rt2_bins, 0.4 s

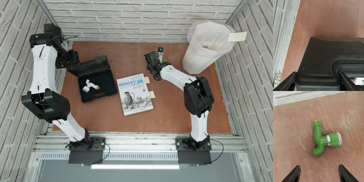R 501 -112 81, 68 -21 -71, -28 -96 1, 62. L 404 387 220, 23 8 -97, 31 -95 0, 73. Camera -12 37 844, 38 -1 -92, 0 -100 2

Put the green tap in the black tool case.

0 144 127 101 128 127 129 99 128 128 128 128 128 128 54
